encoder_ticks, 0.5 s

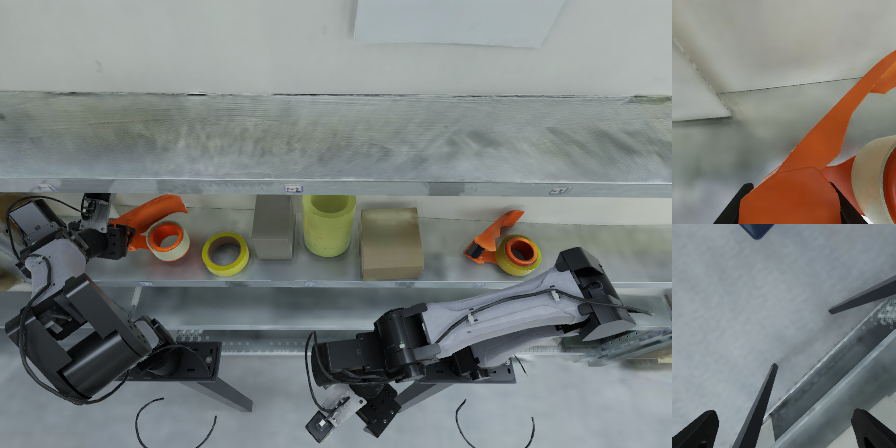R joints 101 72 52 -52 -13 -32, -92 -59 125, -29 24 -93, 70 71 -3, 91. L joints 43 66 36 -26 31 42, 254 436 114, 69 -5 -72, -12 -99 -4, 47. Camera -165 -22 869, 51 -2 -86, 0 -100 2
3194,2869,2641,1459,1900,1685,91,2537,2793,2453,1749,2401,2521,47

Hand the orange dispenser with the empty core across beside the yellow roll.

3194,2869,2641,1459,1900,1685,92,2512,2836,2413,1844,2351,2414,2
